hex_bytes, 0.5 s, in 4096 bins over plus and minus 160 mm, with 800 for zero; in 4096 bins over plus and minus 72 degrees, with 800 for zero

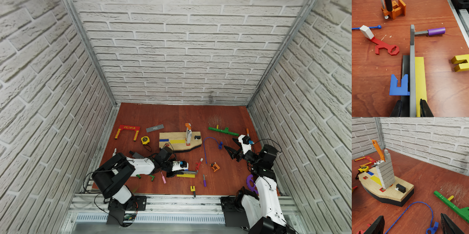R 316 705 370, -62 22 75, 77 -1 64, 70. L 48 879 272, 77 64 -5, -7 0 -100, 22. Camera 915, 1 79 62, 100 -2 0

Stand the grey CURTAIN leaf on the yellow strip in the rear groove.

8008008008008008004208007FC800804803801C39
